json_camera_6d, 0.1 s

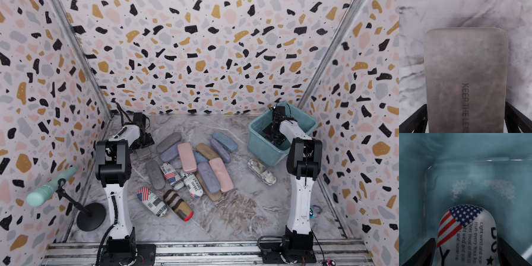R 417 24 1107, 22 29 93, 63 69 -36, 74. L -314 75 1053, -21 39 90, 86 -36 35, 90. Camera 878, 2 -64 -77
{"right": {"position": [0.417, 0.024, 1.107], "rotation": [0.745, -0.667, 0.033, 0.631, 0.687, -0.362], "gripper": 0.074}, "left": {"position": [-0.314, 0.075, 1.053], "rotation": [-0.460, -0.848, 0.263, 0.864, -0.359, 0.354], "gripper": 0.090}}

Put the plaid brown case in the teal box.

{"right": {"position": [0.414, -0.021, 1.034], "rotation": [0.730, -0.683, 0.013, 0.651, 0.690, -0.317], "gripper": 0.074}, "left": {"position": [-0.310, 0.033, 0.995], "rotation": [-0.461, -0.858, 0.227, 0.859, -0.367, 0.357], "gripper": 0.091}}
